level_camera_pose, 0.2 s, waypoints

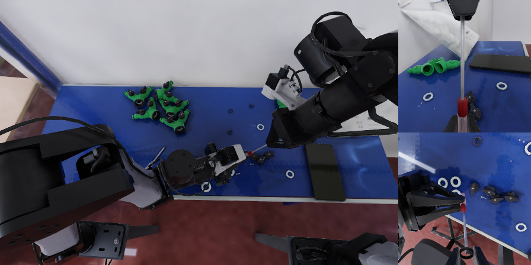R 147 378 158, -32 95 -1, 90 31 30, 14. L 99 471 155, 94 12 33, 31 13 -94, 10. Camera 549, -3 90 43, 100 4 0
R537594289468595499590531530014 L525618289594512533531513406010

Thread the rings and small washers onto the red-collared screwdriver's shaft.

R536596290466594500589532532009 L525618289594512533531513406000
